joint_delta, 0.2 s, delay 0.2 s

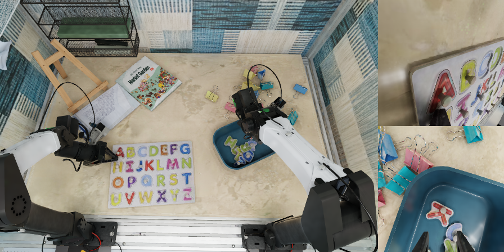R joints 18 94 66 -47 27 62, 346 -269 92, 34 -36 -87, -73 -68 0, 28. L joints 11 97 47 -45 39 9, 249 244 18, 3 -64 -77, 6 -77 64, 0. Camera 47 -41 791, 40 2 -92, 2 -100 -1

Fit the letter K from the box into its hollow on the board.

R484540450595501486500 L500507491508462493500
